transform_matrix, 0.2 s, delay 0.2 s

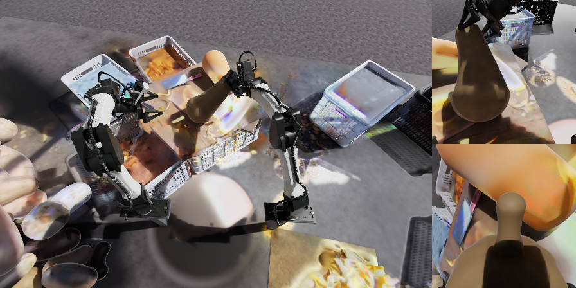R 594 -42 518, 66 42 -62, -24 -66 -71, 82. L 369 259 614, 34 -89 -29, -93 -36 1, 94. Camera -193 -1 1268, 50 2 -87, 3 -100 0
right matrix: 0.710 -0.239 0.663 0.594 -0.619 -0.661 0.424 -0.042 0.336 -0.711 -0.617 0.518; gripper: 0.082
left matrix: 0.117 -0.933 0.342 0.369 -0.271 -0.361 -0.892 0.259 0.956 0.012 -0.295 0.614; gripper: 0.094

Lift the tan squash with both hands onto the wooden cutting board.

right matrix: 0.588 -0.509 0.628 0.575 -0.783 -0.554 0.284 -0.067 0.204 -0.658 -0.725 0.492; gripper: 0.045
left matrix: 0.118 -0.933 0.341 0.369 -0.269 -0.361 -0.893 0.259 0.956 0.013 -0.293 0.614
